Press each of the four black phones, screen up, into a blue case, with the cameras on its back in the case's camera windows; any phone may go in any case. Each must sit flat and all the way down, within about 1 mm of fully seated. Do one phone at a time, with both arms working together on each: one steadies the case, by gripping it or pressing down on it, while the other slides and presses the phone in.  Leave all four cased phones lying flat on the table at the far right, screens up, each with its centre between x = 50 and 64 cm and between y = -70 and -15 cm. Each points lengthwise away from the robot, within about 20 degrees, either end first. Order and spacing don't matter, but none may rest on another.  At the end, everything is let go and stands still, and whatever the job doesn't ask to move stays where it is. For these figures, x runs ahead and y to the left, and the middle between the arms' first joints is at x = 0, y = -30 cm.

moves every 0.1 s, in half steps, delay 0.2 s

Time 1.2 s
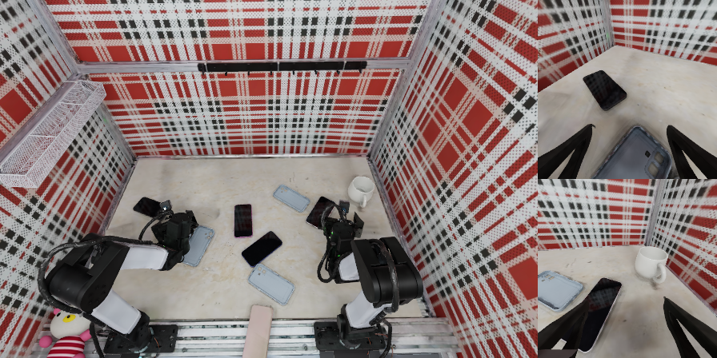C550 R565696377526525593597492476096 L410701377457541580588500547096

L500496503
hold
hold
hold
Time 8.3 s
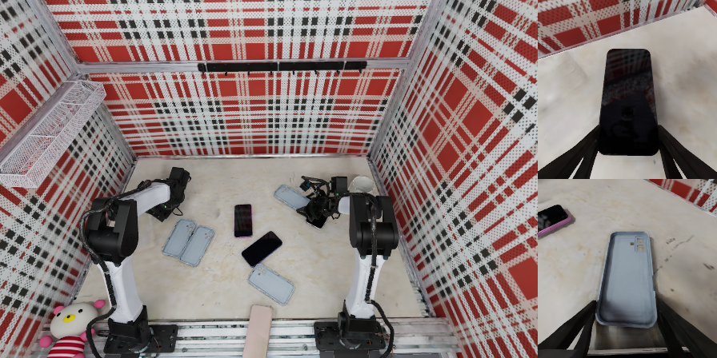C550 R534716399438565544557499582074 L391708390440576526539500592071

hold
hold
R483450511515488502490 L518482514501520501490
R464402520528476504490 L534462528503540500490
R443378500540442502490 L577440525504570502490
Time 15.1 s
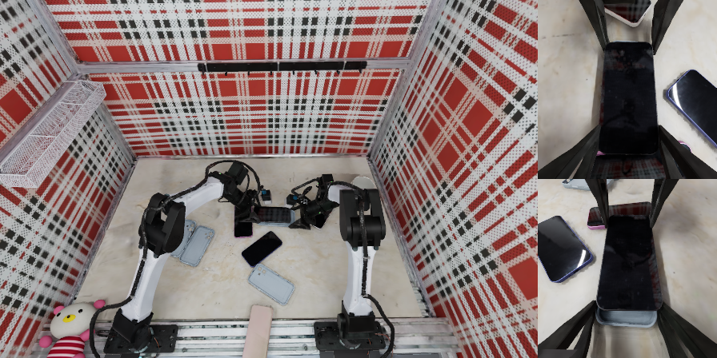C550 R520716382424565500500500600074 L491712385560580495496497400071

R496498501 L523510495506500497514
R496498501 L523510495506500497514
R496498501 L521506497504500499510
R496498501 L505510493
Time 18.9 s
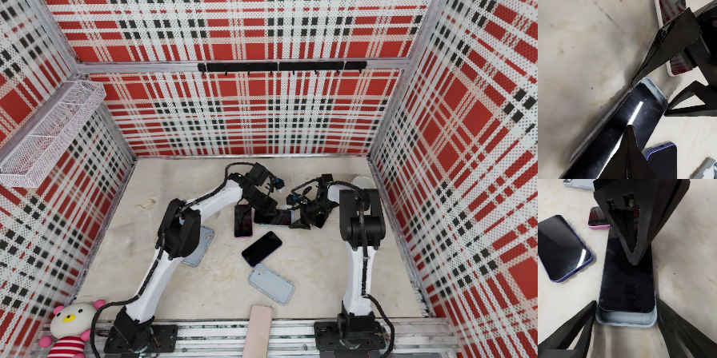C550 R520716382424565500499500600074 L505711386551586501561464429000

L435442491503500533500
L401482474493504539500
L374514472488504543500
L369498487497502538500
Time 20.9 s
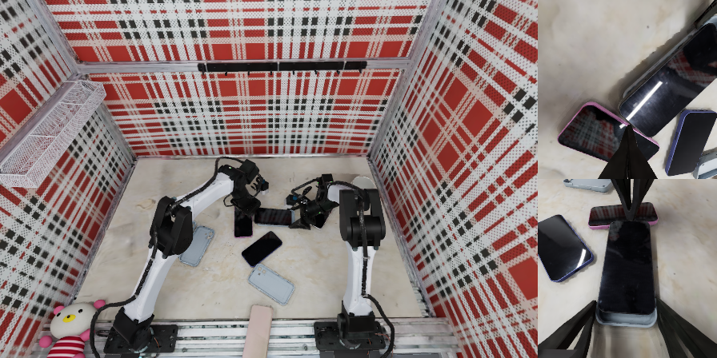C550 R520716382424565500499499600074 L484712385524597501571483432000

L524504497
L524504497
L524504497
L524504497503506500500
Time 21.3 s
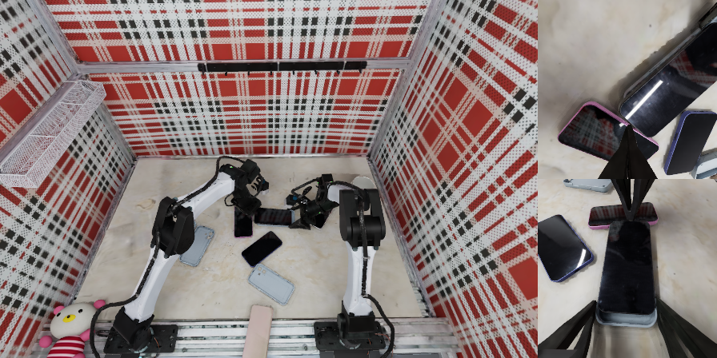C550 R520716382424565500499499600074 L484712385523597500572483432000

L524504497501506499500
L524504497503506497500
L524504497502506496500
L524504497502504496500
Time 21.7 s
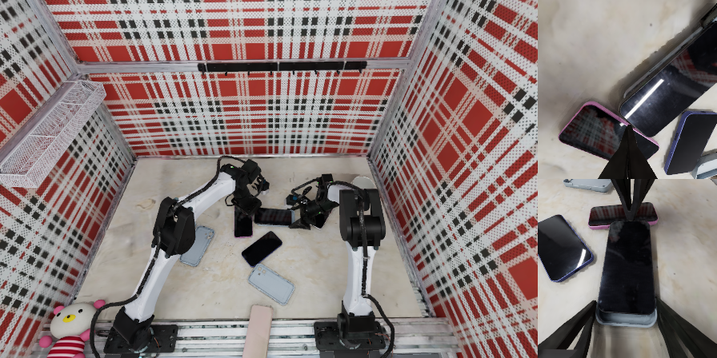C550 R520716382424565500499499600074 L484712386522598500572484432000

L506504497503504506500
L489504499504504516500
L487506501502504523500
L486510499503502527500
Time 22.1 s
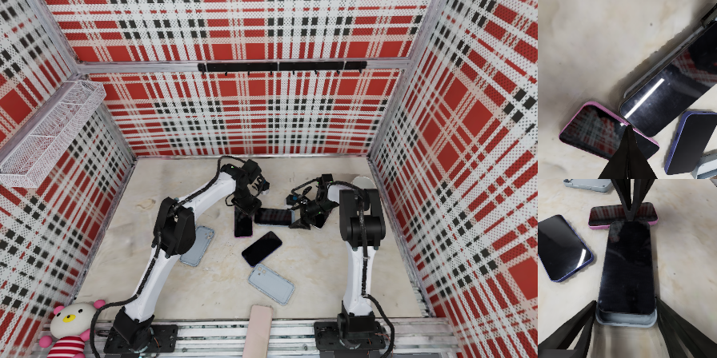C550 R520716382424565500499499600074 L484712386519598501572487431000

L487510498502502523500
L487510498501500516500
L497510497498500510500
L506508495498500507500
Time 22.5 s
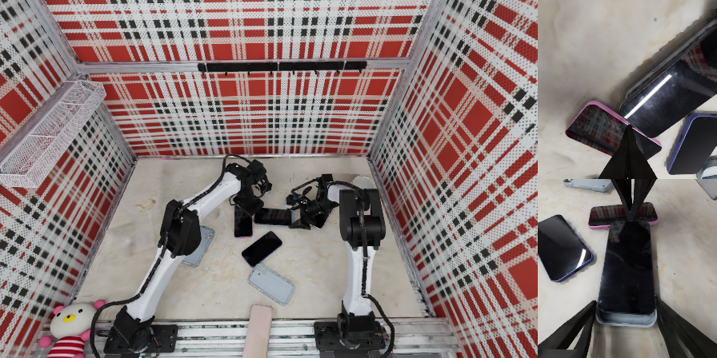C550 R520716382424565500499499600074 L483712386511599503571494430000

L514508495497500506500
L522508494
L530508494
L537506493
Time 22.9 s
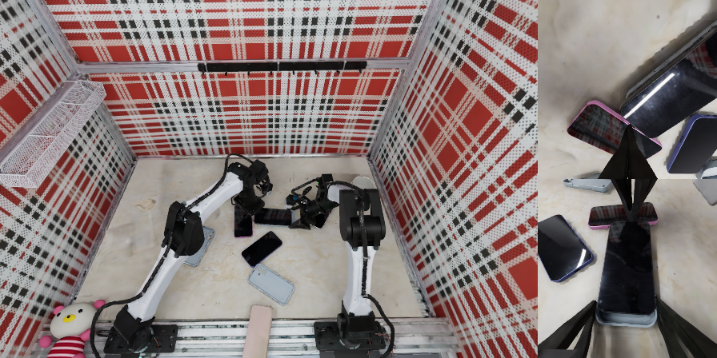C550 R520716382424565500499499600074 L483712386507600502572496431000

L547506492
L554506491502502493500
L553506493502504490500
L553506493502504487500
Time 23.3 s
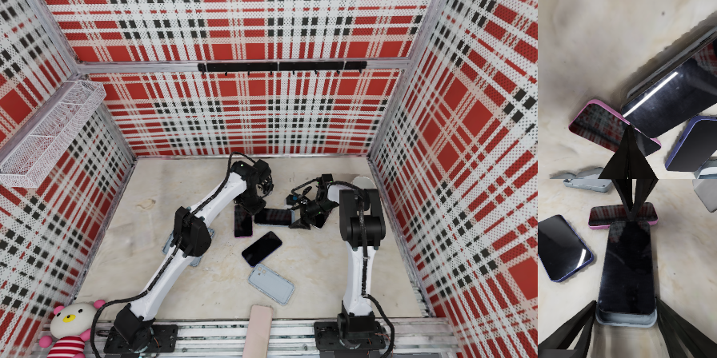C550 R520716382424565500499499600074 L483712386502600501574499432000

L553506493501506486500
L554506494501506486500
L554506494501506486500
L554506494501506486500
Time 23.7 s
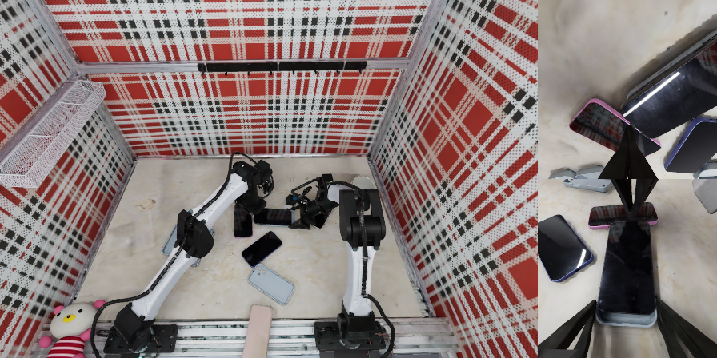C550 R520716382424565500499499600074 L483712386502600502574500433000

L554506494501506486500
L554506494501506486500
L556504493502506485500
L558502493502506485500
L558500493502506485500
L561498493501508483500
L561498493501508483500
L561500493501508483500
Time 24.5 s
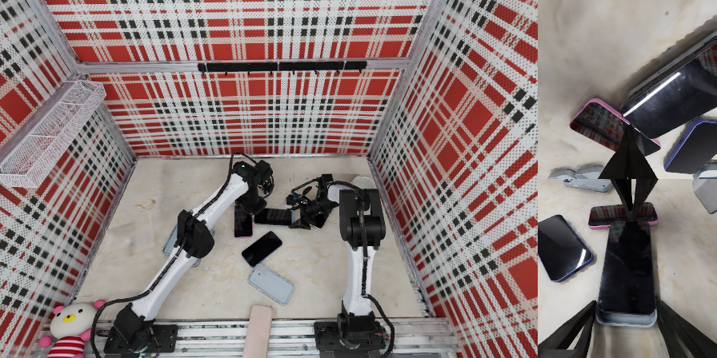C550 R520716382424565500499499600074 L483712386501600502574501433000

L561498493501508483500
L561498493501508483500
L561498493501508483500
L561498493501508483500
L561498493501508483500
L561498493501508483500
L534490496499508484514
L531492493502508482508
L507484493504510480506
L545450537533544459525
L586404597568576435528
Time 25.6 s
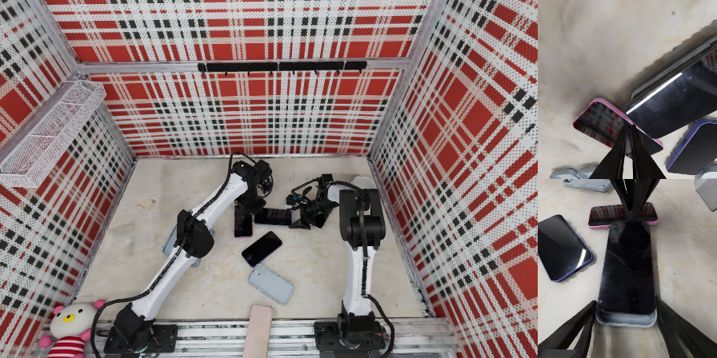C550 R520716382424565500499499600074 L482713385500600501574500433006

L500500500500500500515
L500500500500500500500
L498502489
L498500489
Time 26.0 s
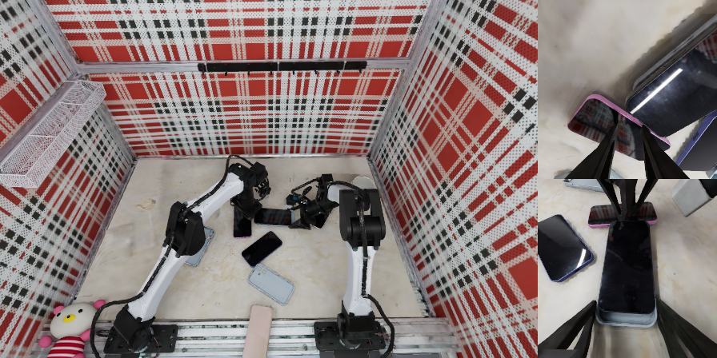C550 R520716382424565500499499600074 L479715384499600499571500430033

L498500489
L498500489
L498500489
L498500489
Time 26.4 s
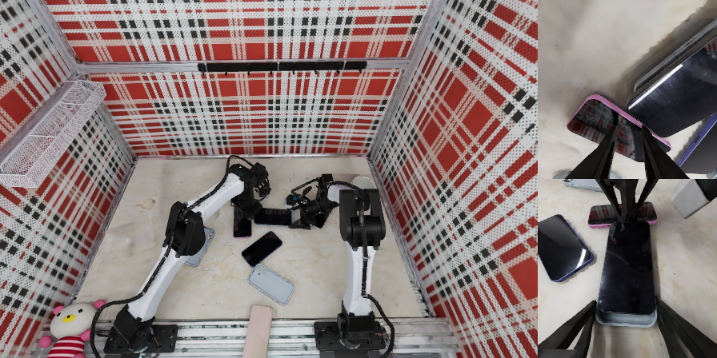C550 R520716382424565500499499600074 L479715384500600500571500430033

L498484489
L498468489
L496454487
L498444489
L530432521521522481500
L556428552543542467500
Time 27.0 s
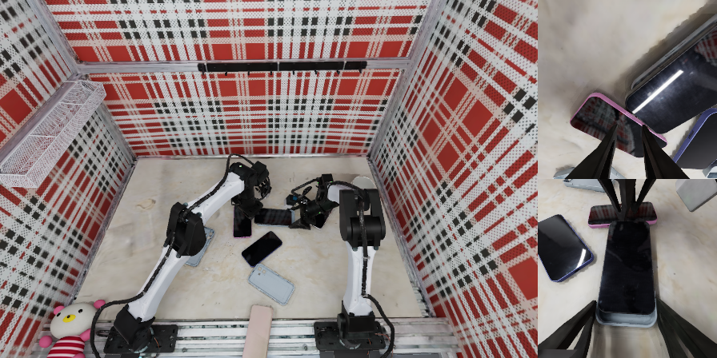C550 R520716382424565500499499600074 L481710385502600502571500429033

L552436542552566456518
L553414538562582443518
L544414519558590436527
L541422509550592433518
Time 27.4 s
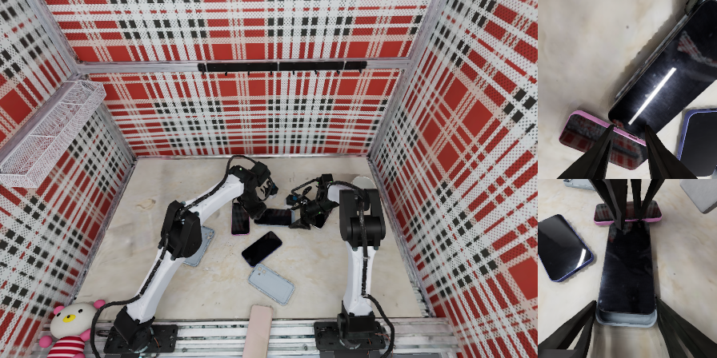C550 R520716382424565500499499600074 L488711383523597510546498411055

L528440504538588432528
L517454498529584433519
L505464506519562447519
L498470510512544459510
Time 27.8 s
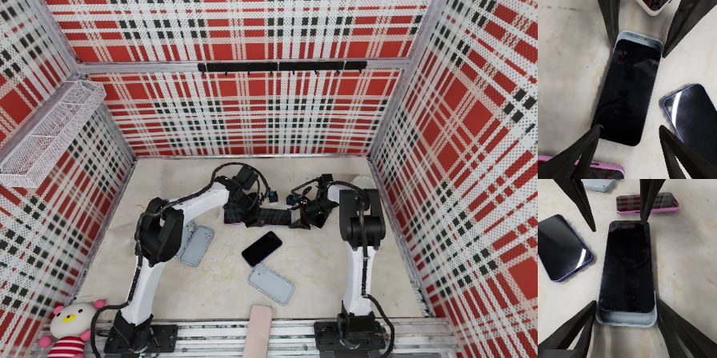C550 R520716382424565500499499600074 L492710381551586505512499401086

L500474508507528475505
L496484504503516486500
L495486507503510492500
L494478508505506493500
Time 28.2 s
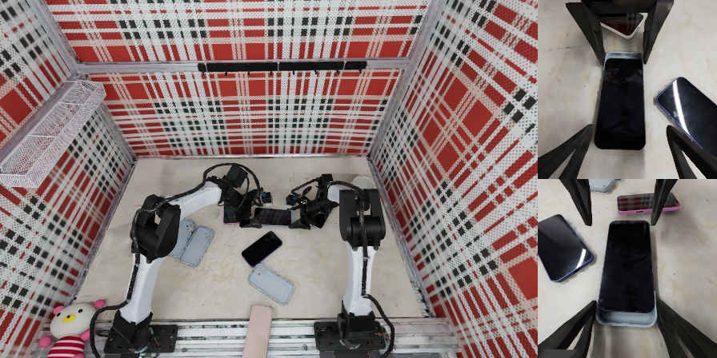C550 R520716382424565500499499600074 L493709381564577497495501400095

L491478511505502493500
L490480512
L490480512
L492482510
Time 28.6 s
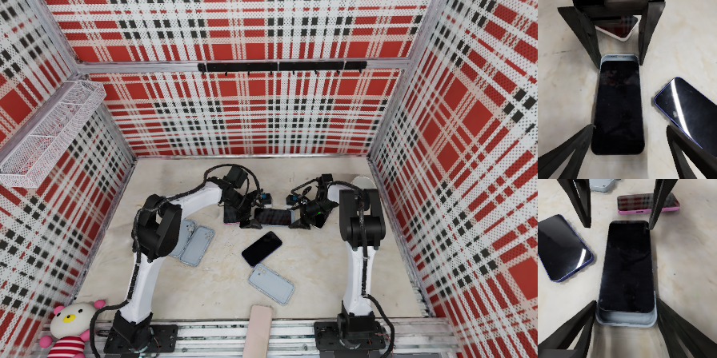C550 R520716382424565500499499600074 L493709381565576496493501400095

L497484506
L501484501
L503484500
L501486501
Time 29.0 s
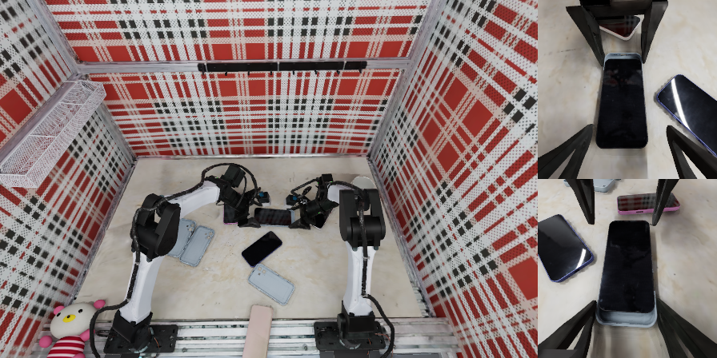C550 R520716382424565500499499600074 L492708382565575497493502400095

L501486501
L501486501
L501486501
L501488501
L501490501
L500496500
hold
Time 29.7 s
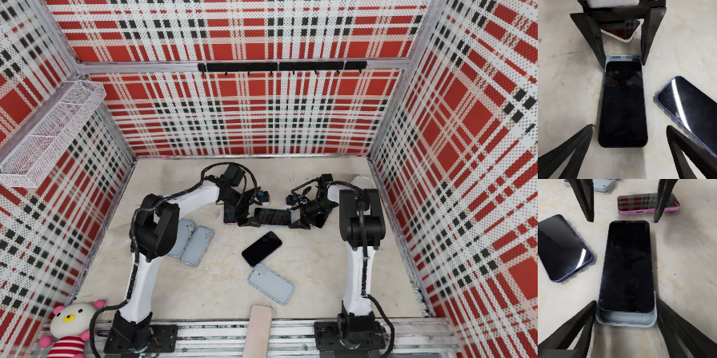C550 R520716382424565500499499600074 L492707382566575498493503400095

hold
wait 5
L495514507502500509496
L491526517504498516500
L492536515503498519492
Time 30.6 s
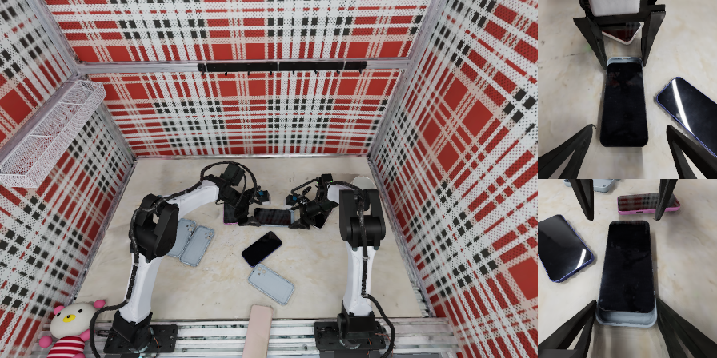C550 R520716382424565500499499600074 L492706383566575498493504400093

L491554508502498520494
L489566499496498520500
L489566494495498518500
L492564491492500515500
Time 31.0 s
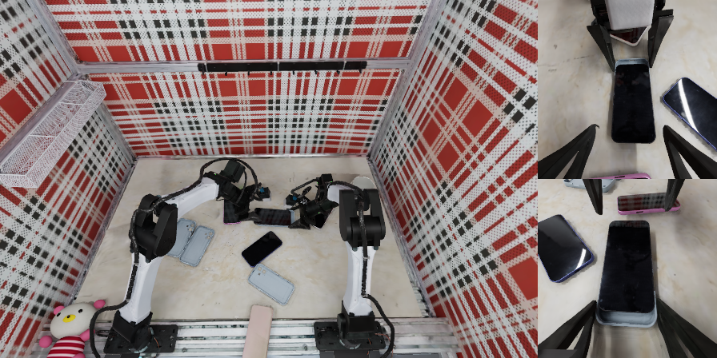C550 R520716382424565500499499600074 L492704385564577503494508401087

L492562491491500514500
L490562492491500514500
L492560491492500512500
L493552493494500511500
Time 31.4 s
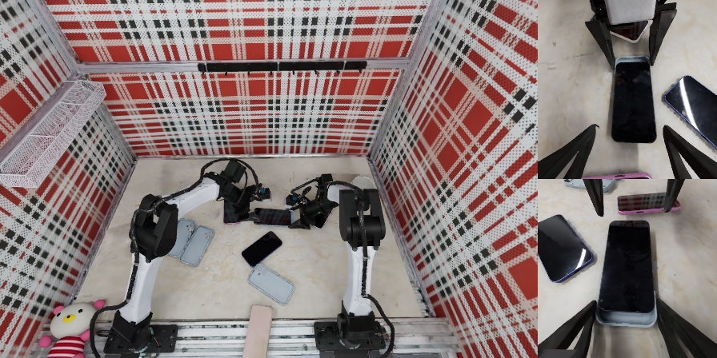C550 R520716382424565499498499600074 L491707385562579502494507400087

L495530494495500507500
L497512497
L499504499
hold
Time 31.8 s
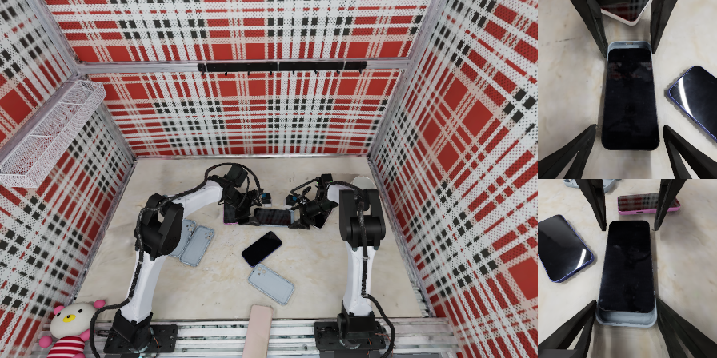C550 R520716382424565499498499600074 L491712384559581500494505400087

hold
L500504497
L502508493
L502506493500500500492
L500506494500500500492
L500506494
L499506496
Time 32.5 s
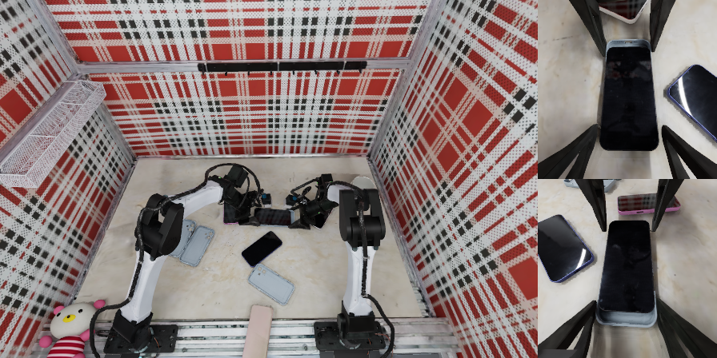C550 R520716382424565499498499600074 L491712384558581500494505400079

L499506496
L500504497
hold
L501494501
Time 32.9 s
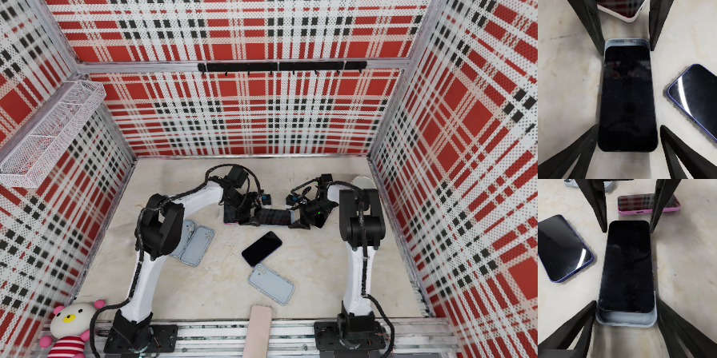C550 R520716382424565499498499600074 L491713383558581499494504400079

L501494501501500499480
L500494500501500499480
L500494497499500499488
L500494497499500499489
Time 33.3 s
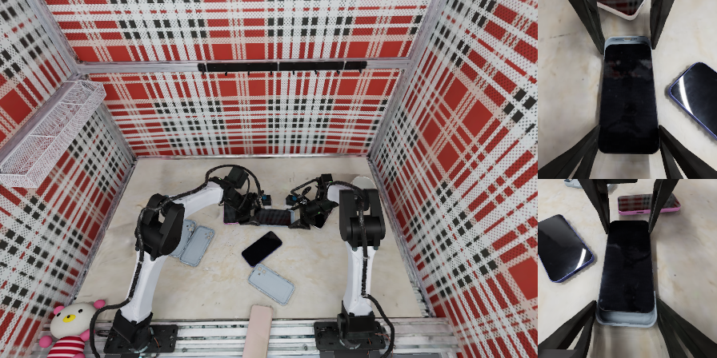C550 R520716382424565499498499600074 L491713384558581501494505400072

L500494497499500499489
L502486496500500503490
L504480496501500510490
L504472496501498516490
L506466497502498520490
R504500504 L514466498502500514490
R507500505 L523470501
R508502506 L535476500
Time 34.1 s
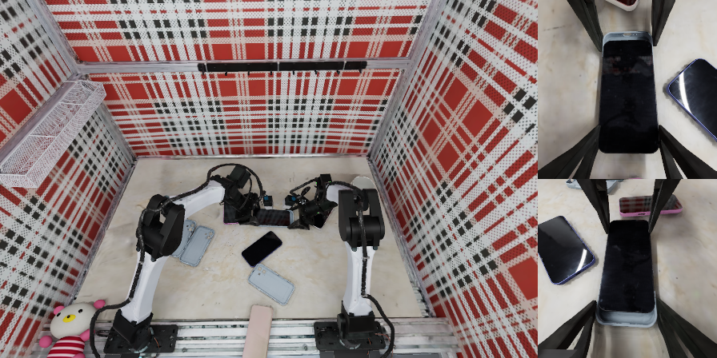C550 R518716382423564499497499600074 L490712383550587501494504400071

R508502506 L545480502
R508502506 L550480501502502493490
R504500504 L552478501502502490490
R504500504 L551478500502502490490
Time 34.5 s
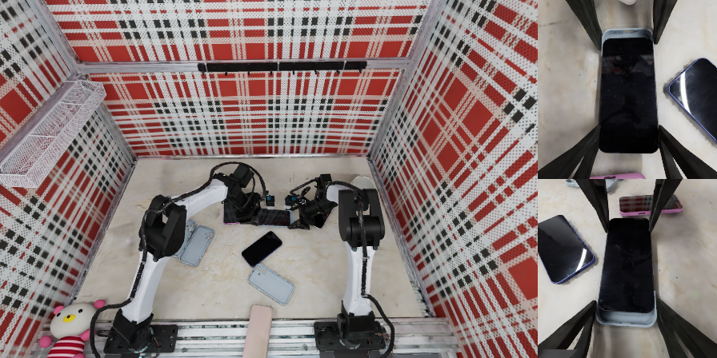C550 R519716382424565499498499600074 L490712383546589502495504400071

R504500504 L547480501502504487490
R503498503 L547480501502504487490
L547480501502504487490
L547480501502504487490
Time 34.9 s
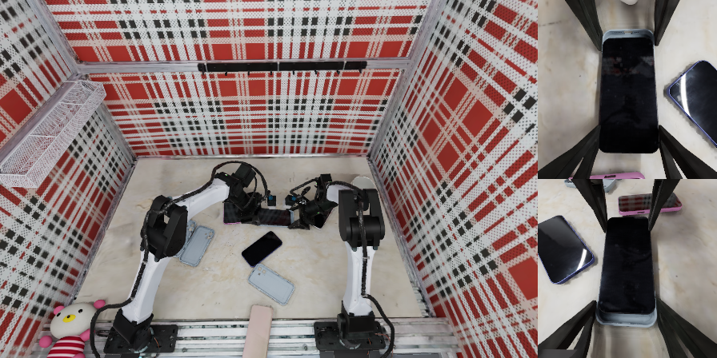C550 R519716382424565499498500600074 L491712383545589502495504400071

L547480501502504487490
L544482501503504486490
L543482499503504486490
L541482500503504486490
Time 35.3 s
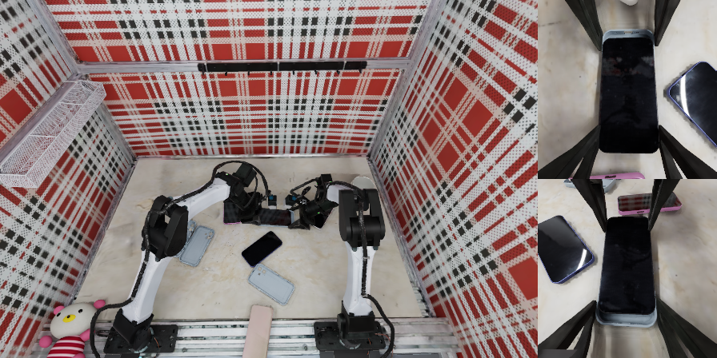C550 R519716382424565499499500600074 L491712383545589501495504400071

R500498500501498501507 L541480500503504486490
L540480502502504485490
L538478500504504483490
L537476502504506483490
L535474500504506483490
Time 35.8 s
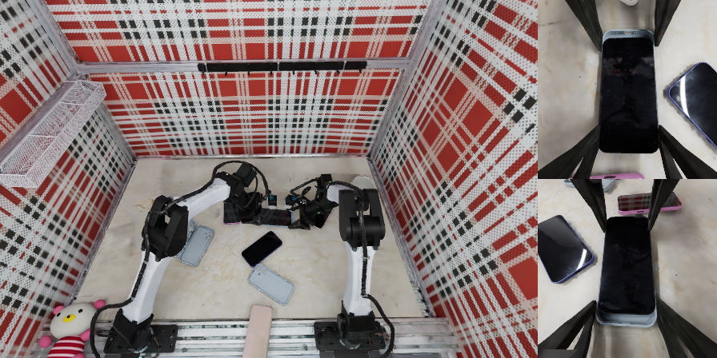C550 R519716382424565499499500600074 L491712383545589501496504400071

L535474500502506482490
L535474500502506482490
L535474500502506482490
L535474500502506482490
L535474500502506482490
L534474502504504483490
L534474502504504483490
L533476500504504483490
L528478501503504486490
R498498504 L500490503
R498498504 L479498503497498506490
